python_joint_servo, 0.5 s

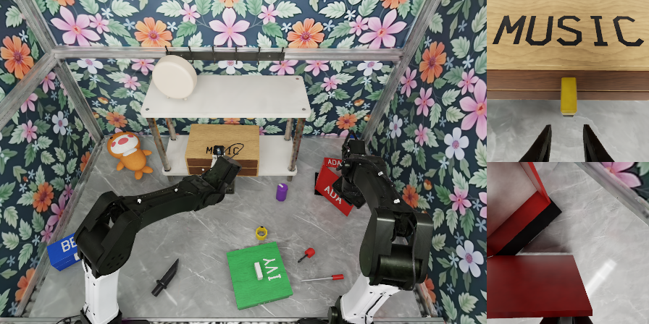R joints -8 97 76 -54 13 43, 359 -395 119, 21 -27 -94, -79 -61 0, 10. L joints -41 113 82 -15 -29 -29, 442 24 126, 77 -3 -64, -3 -100 1, 33. Camera -130 -44 883, 64 -1 -76, 0 -100 1
right.servo_j([-0.132, 1.701, 1.333, -0.939, 0.230, 0.756])
right.gripper.move(0.010)
left.servo_j([-0.717, 1.973, 1.424, -0.269, -0.501, -0.498])
left.gripper.move(0.033)

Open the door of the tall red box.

right.servo_j([0.023, 1.751, 1.415, -1.196, 0.236, 1.444])
right.gripper.move(0.006)
left.gripper.move(0.034)
